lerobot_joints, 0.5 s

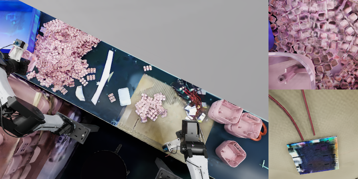R joints 24 78 45 -49 11 -116, 230 -240 58, 21 -12 -97, 65 76 5, 0. L joints 68 91 74 -54 24 59, 196 607 151, 49 12 -86, 9 -99 -8, 3. Camera 149 2 1014, 18 9 -98, 46 -89 0
{"right_j1.pos": 24.1, "right_j2.pos": 77.7, "right_j3.pos": 45.4, "right_j4.pos": -49.5, "right_j5.pos": 11.3, "right_j6.pos": -115.7, "right_grip.pos": 0, "left_j1.pos": 68.0, "left_j2.pos": 90.9, "left_j3.pos": 74.0, "left_j4.pos": -54.4, "left_j5.pos": 24.3, "left_j6.pos": 59.5, "left_grip.pos": 3}

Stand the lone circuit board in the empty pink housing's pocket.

{"right_j1.pos": 31.2, "right_j2.pos": 76.7, "right_j3.pos": 38.0, "right_j4.pos": -41.0, "right_j5.pos": 18.1, "right_j6.pos": -118.4, "right_grip.pos": 76, "left_j1.pos": 68.0, "left_j2.pos": 90.9, "left_j3.pos": 74.1, "left_j4.pos": -54.4, "left_j5.pos": 24.3, "left_j6.pos": 59.5, "left_grip.pos": 0}
